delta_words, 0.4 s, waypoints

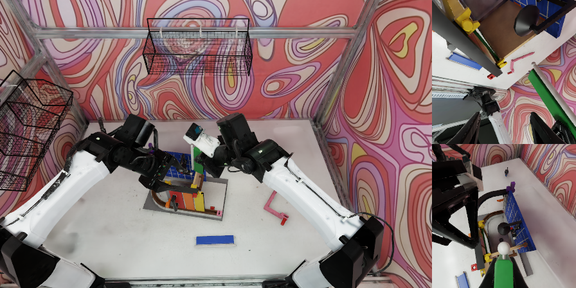R -50 576 422, -69 62 38, 44 -7 90, 10. L -116 612 376, 63 77 8, 48 -47 74, 54. Camera 872, 0 77 64, 100 0 0

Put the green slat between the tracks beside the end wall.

R right 25 down 16 near 44 tipnear 5 ccw 16 tipright 5 close 10 L down 1 near 8 tipnear 1 cw 1 close 1
